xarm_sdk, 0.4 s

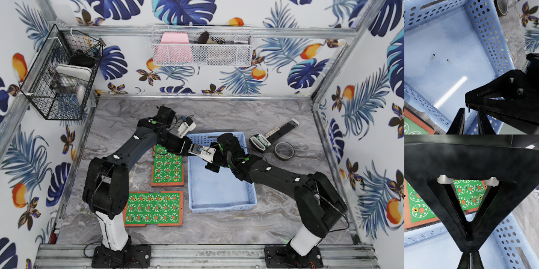R 348 29 134, 45 67 -59, 89 -30 34, 2. L 350 56 149, -2 -73 -68, -42 -61 67, 16. Camera -110 43 981, 55 -2 -84, 0 -100 2
right.set_servo_cartesian([348.1, 29.2, 134.5, 150.3, -47.1, 94.1])
right.set_gripper_position(22)
left.set_servo_cartesian([350.3, 56.2, 149.3, 135.5, -17.1, -18.6])
left.set_gripper_position(140)

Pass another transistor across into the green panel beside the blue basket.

right.set_servo_cartesian([348.1, 29.1, 134.5, 150.4, -47.2, 94.1])
right.set_gripper_position(0)
left.set_servo_cartesian([352.2, 54.2, 146.6, 135.5, -18.2, -18.6])
left.set_gripper_position(145)
